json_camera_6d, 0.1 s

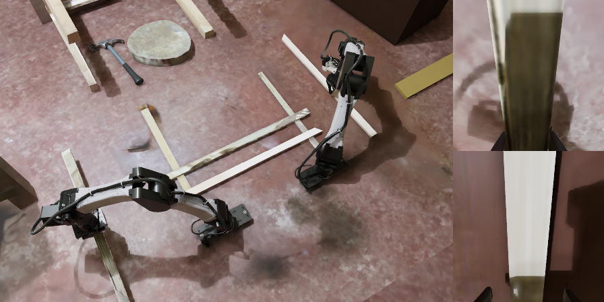R 483 -273 1610, 0 49 87, 86 -44 25, 55. L -440 274 1242, 0 50 87, 88 -42 24, 32. Camera 1292, 0 -50 -87
{"right": {"position": [0.483, -0.273, 1.610], "rotation": [-0.509, -0.748, 0.426, 0.861, -0.444, 0.248], "gripper": 0.055}, "left": {"position": [-0.440, 0.274, 1.242], "rotation": [-0.482, -0.758, 0.440, 0.876, -0.419, 0.237], "gripper": 0.032}}

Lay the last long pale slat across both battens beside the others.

{"right": {"position": [0.484, -0.267, 1.616], "rotation": [-0.510, -0.743, 0.433, 0.860, -0.444, 0.252], "gripper": 0.056}, "left": {"position": [-0.417, 0.248, 1.251], "rotation": [-0.386, -0.798, 0.462, 0.922, -0.335, 0.193], "gripper": 0.000}}
